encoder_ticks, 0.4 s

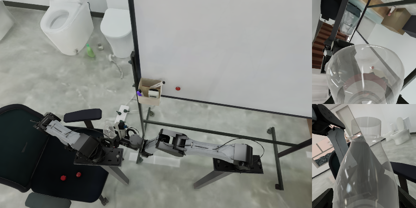R joints 77 198 131 73 4 27, 159 334 810, 29 95 11, 86 -21 -46, 92. L joints 64 195 88 -70 38 -31, 117 312 739, 20 -98 -4, 85 19 -49, 59. Camera -195 46 1799, 49 2 -87, 5 -100 0
2928,4304,3542,2880,2096,2351,92,2773,4266,3045,1249,2482,1699,59

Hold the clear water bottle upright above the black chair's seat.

2928,4304,3542,2880,2096,2351,87,2770,4223,3042,1249,2477,1700,53
